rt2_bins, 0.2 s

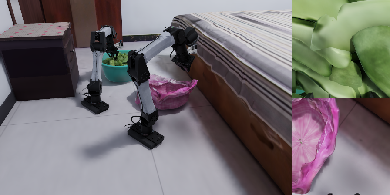R 272 -272 324, 48 1 -88, 0 -100 -1, 23. L 382 501 174, 21 12 -97, -1 -99 -12, 57. Camera -697 -878 797, 63 59 -50, 68 -73 0

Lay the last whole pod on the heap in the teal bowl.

0 128 128 128 128 128 128 191 128 128 128 128 128 128 100
